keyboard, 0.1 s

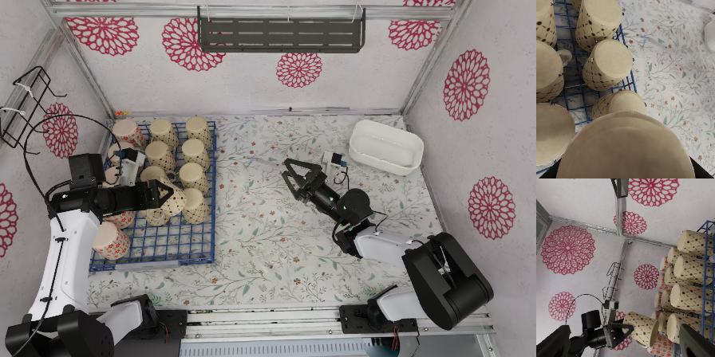R 58 658 431, -76 -17 63, -1 97 26, 91. L -278 702 385, 46 71 53, 88 -46 -15, 75. Camera 913, 1 85 52, 100 -1 0

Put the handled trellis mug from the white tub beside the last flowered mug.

L> a6 f6 s5 i1 e1 j3 x41
